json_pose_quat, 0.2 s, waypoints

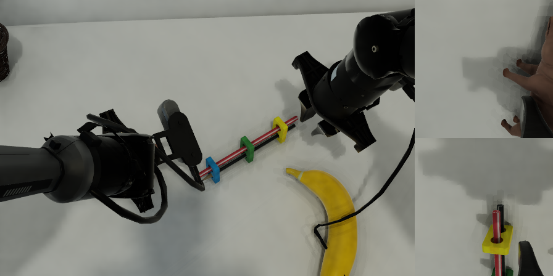R 346 -130 80, 22 15 -96, -80 -53 -27, 21. L 316 148 23, 47 22 -85, -77 -36 -52, 31. Camera -2 5 587, 54 3 -84, 0 -100 -4
{"right": {"position": [0.346, -0.130, 0.080], "rotation": [0.119, -0.872, 0.470, -0.064], "gripper": 0.021}, "left": {"position": [0.316, 0.148, 0.023], "rotation": [0.228, -0.813, 0.516, -0.145], "gripper": 0.031}}

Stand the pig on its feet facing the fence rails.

{"right": {"position": [0.347, -0.130, 0.080], "rotation": [0.120, -0.872, 0.470, -0.065], "gripper": 0.022}, "left": {"position": [0.307, 0.126, 0.074], "rotation": [0.137, -0.857, 0.436, -0.238], "gripper": 0.020}}
